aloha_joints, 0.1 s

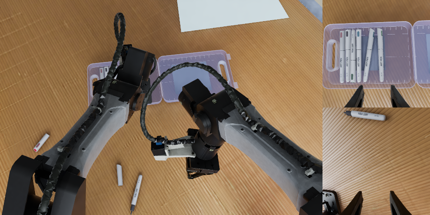R joints 26 96 69 -70 -20 -58, 216 -64 85, -25 26 -93, 96 -9 -28, 41. L joints -25 111 81 -32 -14 -22, 440 67 80, 51 3 -86, 1 -100 -2, 41. Camera 76 22 798, 39 -4 -92, -10 -99 0
[-0.439, 1.943, 1.421, -0.566, -0.245, -0.388, 0.44, 0.446, 1.680, 1.205, -1.215, -0.346, -1.020, 0.44]

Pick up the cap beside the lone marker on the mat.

[-0.438, 1.819, 1.364, -0.738, -0.176, -0.416, 0.45, 0.487, 1.713, 1.225, -1.227, -0.394, -1.245, 0.45]
